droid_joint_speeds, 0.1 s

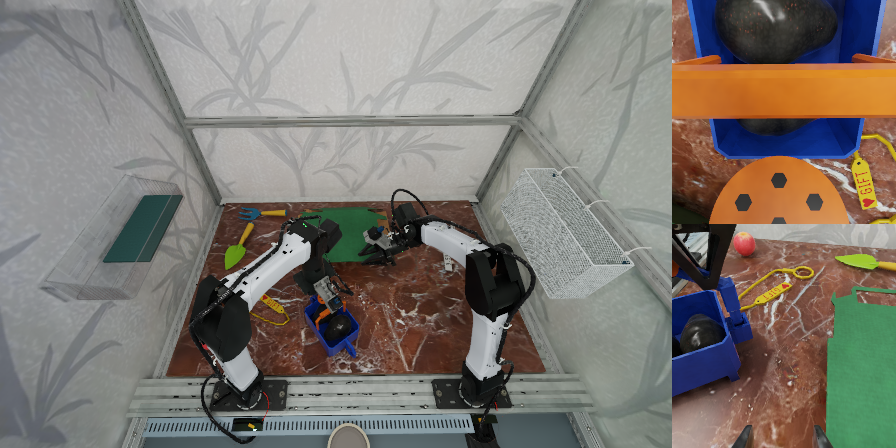R joints 19 114 86 -44 -62 -71, 347 -23 148, -16 89 -43, 98 18 0, 32. L joints -36 97 85 -79 5 109, 237 117 146, -7 -5 -100, -58 81 0, 15. Camera -133 63 882, 65 0 -76, -1 -100 -1

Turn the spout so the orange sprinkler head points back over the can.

[0.00, 0.00, 0.00, 0.00, 0.00, 0.00, 0.65, 0.03, -0.03, -0.05, 0.02, 0.00, 0.03, 1.00]
